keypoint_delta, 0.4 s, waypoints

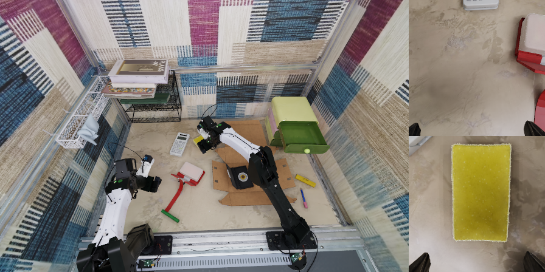R -3 820 586, -22 93 31, 81 0 59, 90. L -277 768 363, 18 82 54, 95 -1 -31, 94. Camera 883, -2 78 63, 100 3 0

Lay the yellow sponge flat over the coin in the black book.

R494549515497501491502502499 L500500500504500499496500502
